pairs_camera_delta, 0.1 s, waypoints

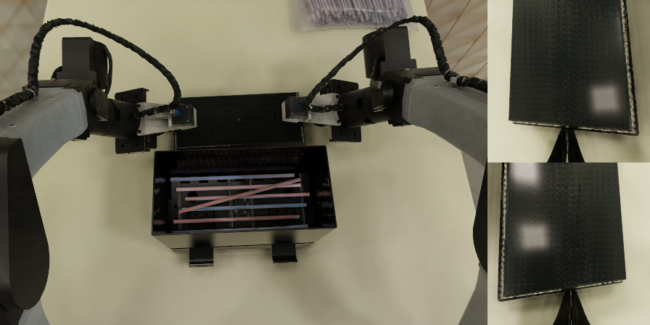R 120 -78 737, -55 7 83, -4 -100 6, 3. L -139 -62 724, 49 4 87, 3 100 -7, 4. Camera 670, 2 -37 -93

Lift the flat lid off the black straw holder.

R: position x=-6 y=+5 z=+6 rotation rx=-0.1 ry=-2.9 rz=-1.0 grip=-1 | L: position x=+5 y=+0 z=+9 rotation rx=+0.0 ry=+0.9 rz=+0.3 grip=-1
